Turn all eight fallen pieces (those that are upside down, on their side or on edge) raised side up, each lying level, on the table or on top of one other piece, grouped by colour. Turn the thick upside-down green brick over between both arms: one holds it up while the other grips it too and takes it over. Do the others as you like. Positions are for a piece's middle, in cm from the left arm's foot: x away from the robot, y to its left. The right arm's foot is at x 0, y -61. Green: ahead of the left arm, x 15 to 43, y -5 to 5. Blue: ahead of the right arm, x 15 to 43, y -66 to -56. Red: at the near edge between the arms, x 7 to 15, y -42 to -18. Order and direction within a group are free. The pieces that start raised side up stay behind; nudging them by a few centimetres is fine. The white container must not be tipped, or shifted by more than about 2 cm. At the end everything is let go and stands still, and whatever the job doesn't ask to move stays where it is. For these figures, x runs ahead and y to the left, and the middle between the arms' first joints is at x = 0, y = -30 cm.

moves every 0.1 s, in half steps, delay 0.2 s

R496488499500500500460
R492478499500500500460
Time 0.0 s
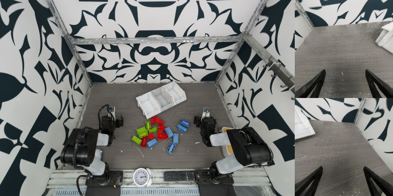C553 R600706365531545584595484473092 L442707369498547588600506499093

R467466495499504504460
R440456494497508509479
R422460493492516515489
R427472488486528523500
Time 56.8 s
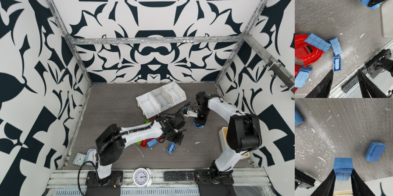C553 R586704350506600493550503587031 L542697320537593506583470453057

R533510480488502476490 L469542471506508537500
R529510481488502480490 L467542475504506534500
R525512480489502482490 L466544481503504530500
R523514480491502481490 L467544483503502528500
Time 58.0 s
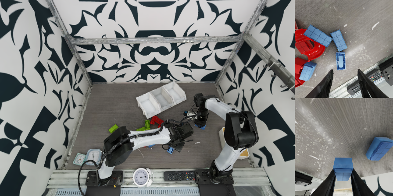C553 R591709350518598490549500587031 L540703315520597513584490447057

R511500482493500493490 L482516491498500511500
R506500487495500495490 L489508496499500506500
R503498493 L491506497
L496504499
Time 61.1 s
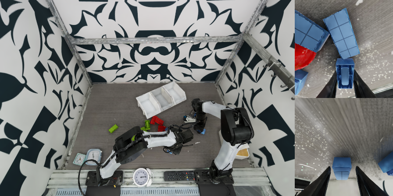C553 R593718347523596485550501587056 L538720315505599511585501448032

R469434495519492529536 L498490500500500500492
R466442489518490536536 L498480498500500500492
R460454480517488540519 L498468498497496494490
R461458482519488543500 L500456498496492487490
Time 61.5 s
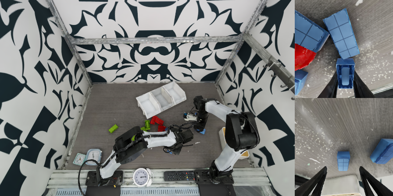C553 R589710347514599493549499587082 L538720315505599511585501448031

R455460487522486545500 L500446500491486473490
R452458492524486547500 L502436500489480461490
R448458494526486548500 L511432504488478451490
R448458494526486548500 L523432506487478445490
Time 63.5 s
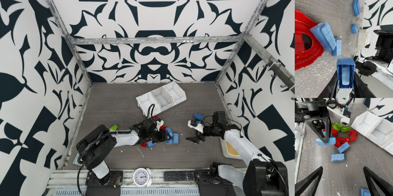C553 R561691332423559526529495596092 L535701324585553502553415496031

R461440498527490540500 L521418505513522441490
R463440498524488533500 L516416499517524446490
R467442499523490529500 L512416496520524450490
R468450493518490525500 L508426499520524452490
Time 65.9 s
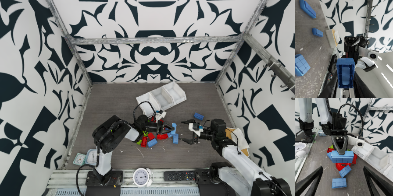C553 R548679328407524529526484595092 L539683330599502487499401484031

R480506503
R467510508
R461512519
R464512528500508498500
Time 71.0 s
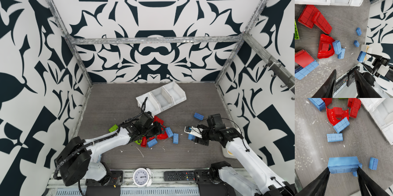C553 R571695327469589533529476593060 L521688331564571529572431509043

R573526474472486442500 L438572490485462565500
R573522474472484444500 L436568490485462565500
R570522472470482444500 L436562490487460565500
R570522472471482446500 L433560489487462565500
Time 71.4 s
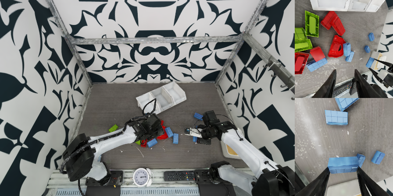C553 R579700326491598520519482596060 L519692331543584533583449522043

R557512474475484458500 L437552486489470555500
R551510475478486463500 L437548486490474550500
R547506478481486469500 L439544484491476546500
R545508476479488471500 L447540485493478544500
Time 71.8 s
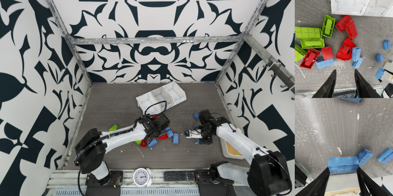C553 R585705325509599510509489599060 L516696331520592534587467536043

R540506475481490473500 L449538484493482542500
R537506476482492477500 L449538484494486537500
R533506476485494480500 L451536486495488533500
R531510477485494482500 L453536486495490531500
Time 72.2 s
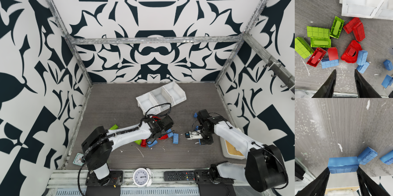C553 R588707325517598506504493600060 L514698331508594533587477543043

R531512477485494482500 L457536487495492529500
R528512473485494484500 L459534487495492529500
R528508471485496484500 L461530486494494527500
R525506467486498486500 L461524486496496525500
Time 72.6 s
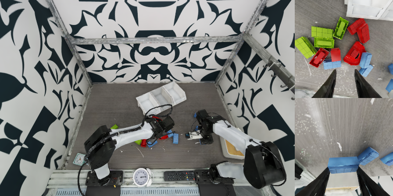C553 R589708326520598505501494600060 L513700330503594533587481546043

R525506465486498486500 L461522486496496523500
R525506465484498487500 L461522486496496523500
R524506464484498487500 L463522486496496523500
R521504466486498488500 L465522487495498521500
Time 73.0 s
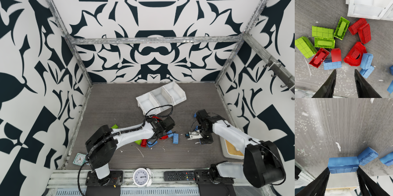C553 R590708326521598506501494600060 L512701330501594533586482547043

R516500473488498492500 L472516488497498517500
R509498482491500495500 L481508493498500511500
R505498491 L487504494499500506500
R502498498 L493504497
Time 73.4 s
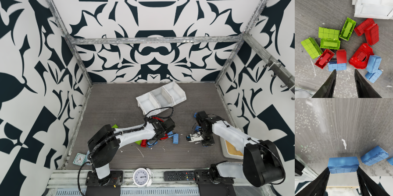C553 R592709323525597501499499600060 L509703329494595532587489548043

L498504498
hold
R499498504
R499498504
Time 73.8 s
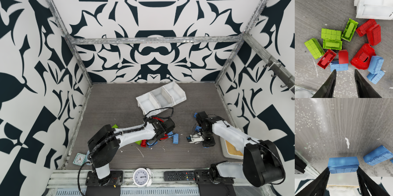C553 R593709322526596499500501600060 L508703329492594532587491548043

R499498504
R497498505
R497498505
R497498505
R497498505
R497510505508500497500 L498514500499498504500
R498520502513502494500 L499526504499498506500
R500532502515504491500 L497544509500496510500
R504540497513504492500 L498552514502494512500
R502534502511504494500 L496550515504494512500
R503528506510504496500 L496544515506494509500
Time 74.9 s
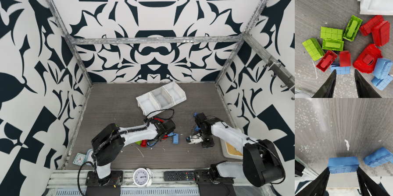C553 R593712322528596501499499600060 L507708329487595530587496549043

R503520504508504497500 L498528514505494505500
R502514502506504497500 L498518512505494503500
R502510498504504497530 L500508510504496501500
R503510495502502498530 L499502508
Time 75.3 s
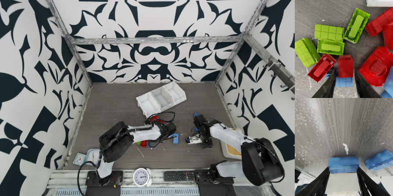C553 R593715322529595504500495600060 L507716330482593530586501550043

R503510493502502498518 L499498508
R503510493 L499498506
R501508494 L499498504
R502504498 L497498505
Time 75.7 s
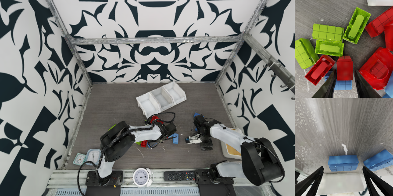C553 R593715323530595505501494600089 L507717331481593531586501551043

R498490500 L499498504
R496476499 L499498504
R488462500498500502500 L498498502500498500479
R480446503499502504500 L500498502500498500479
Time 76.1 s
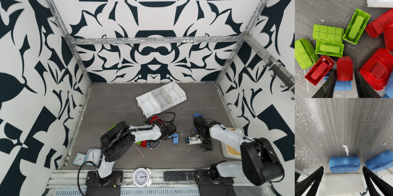C553 R593716322531595505501494600089 L507717331481593532586500551043

R469440511497506509500 L500498500500500500490
R463444506494508513500 L500498500500500500492
R456452501487510518475 L500486502500500500492
R451460498482512523475 L500474502500500500492
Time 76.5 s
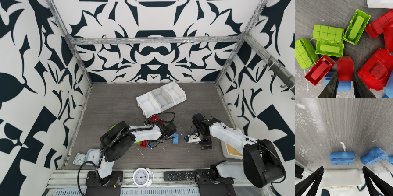C553 R590710324530595506502493600089 L507717331481593532586500552031

R447466497480514526487 L503448504
R443468497480514528500 L505424507
R441468498480514528500 L510408509506506497490
R439468498481514530500 L509400507507512495490
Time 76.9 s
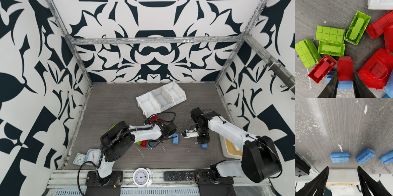C553 R584704326522598500508499600064 L507715331479593531586502552031

R437468500481516530500 L513406504515524493490
R435470499479516532500 L519416503519536493490
R433470501479516532500 L529434501525546492490
R433470499479516532500 L532450499527550493490
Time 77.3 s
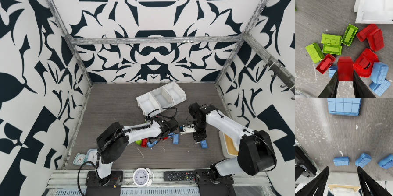C553 R577700328510599492514506599064 L508704333483592535588498548031

R431468501479514532500 L533468503532552495490
R431468501479514532500 L539472506533550492490
R429468502479516532500 L540474510537550492490
R429468500479516532500 L543470513541548489490
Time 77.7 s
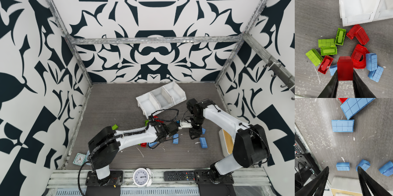C553 R569698331498599485520516597064 L510700331492588547596494527031

R429466502479516534500 L543468515545548489490
R429466502479516534500 L543464515547546488490
R430466504479516534500 L543460517549544488490
R428466504479516534500 L543456517551542488490
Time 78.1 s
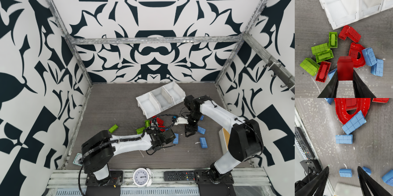C553 R560695333485596478524525594064 L512701331503580559600493504031

R426464504480516536500 L543452517553540487490
R426464504480516536500 L543450517555538487490
R426462506480516536500 L545446517559536488490
R424462507480516536500 L545442517561534488490
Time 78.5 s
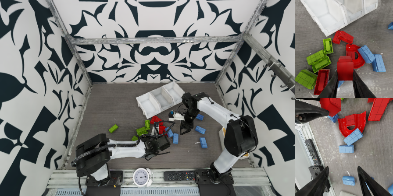C553 R552693335472592473527534590064 L513703331515569571598497482031

R424460509482516536500 L547438516563530488490
R424460509482514536500 L545436515561526486490
R440464508487512529500 L541440513548518486490
R445466509488510526500 L536442510544514487490
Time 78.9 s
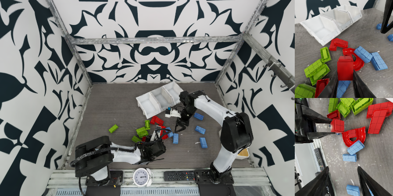C553 R544691337460586469529544585064 L515703332526552581594506466031

R449468509492508524500 L534442509542512485490
R447468513492506524500 L527450506540510487490
R453470510493506521500 L523454504532508487490
R459472511495504519500 L523448504528506483490
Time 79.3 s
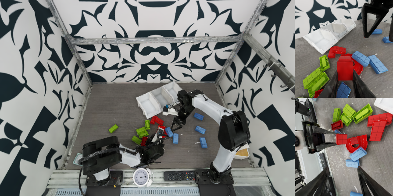C553 R539689338453582467530549582064 L517702333532538587591514461031

R461472509497504517500 L523448502523506482490
R461470511497502517500 L520454501520506485490
R461472511497502517500 L518462497518506487490
R463472510497502517500 L518464497516506487490
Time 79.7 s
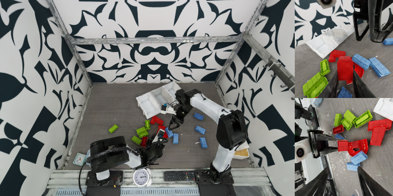C553 R535689339451581467530551580064 L519700334534529590590518460031

R468474505497502517500 L515466495514504488490
R472476505496502515500 L514466498510504488490
R476476504498502514500 L512466498508504487490
R478478504498500514500 L512470498508504487490
